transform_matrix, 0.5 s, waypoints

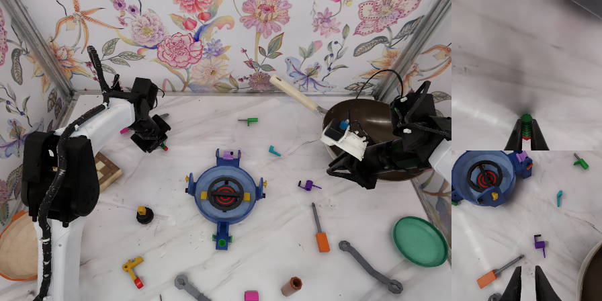R 331 -250 174, 28 50 -82, 87 -50 -1, 16. L 511 201 22, 24 -14 -96, 67 -69 27, 10. Camera 8 8 696, 58 -1 -81, 0 -100 1
right matrix: 0.413 0.866 0.281 0.331 0.710 -0.499 0.497 -0.250 0.571 -0.006 -0.821 0.174; gripper: 0.016
left matrix: 0.699 0.672 0.244 0.511 0.711 -0.689 -0.140 0.201 0.074 0.271 -0.960 0.022; gripper: 0.010

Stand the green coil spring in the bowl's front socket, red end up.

right matrix: 0.412 0.869 0.273 0.331 0.714 -0.494 0.497 -0.251 0.566 -0.010 -0.824 0.174
left matrix: 0.698 0.676 0.238 0.469 0.713 -0.689 -0.134 0.192 0.073 0.263 -0.962 0.059; gripper: 0.000
